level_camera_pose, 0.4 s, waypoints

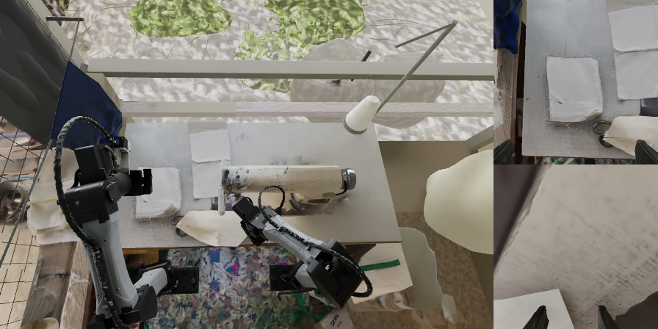R 65 1002 138, -9 100 0, 59 5 -80, 41. L -286 708 245, -4 87 49, 100 2 5, 93. Camera 1018, 4 93 38, 100 -4 0
R516750285491600500559505420041 L429677311496587549600502505093

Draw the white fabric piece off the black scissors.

R515752284490599499559505419040
